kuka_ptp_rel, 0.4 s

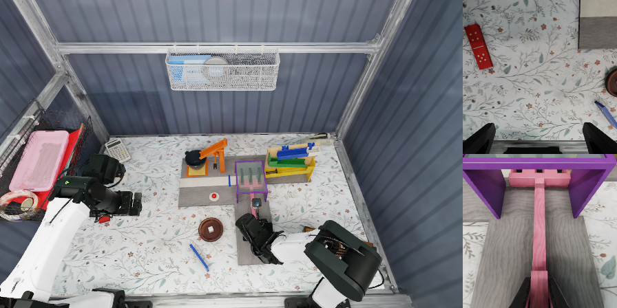R joints 46 92 28 12 33 33, 286 -132 34, 75 0 -66, 1 -100 1, 14. L joints -7 73 74 -75 -4 -5, 253 284 218, 29 1 -96, 0 -100 -1, 88. Camera -113 -45 925, 63 0 -78, -2 -100 -1

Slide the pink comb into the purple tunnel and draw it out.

R: PTP_REL {A1 8.87, A2 -6.13, A3 -4.11, A4 -7.86, A5 5.08, A6 9.81}
R: GRIP(12.3)
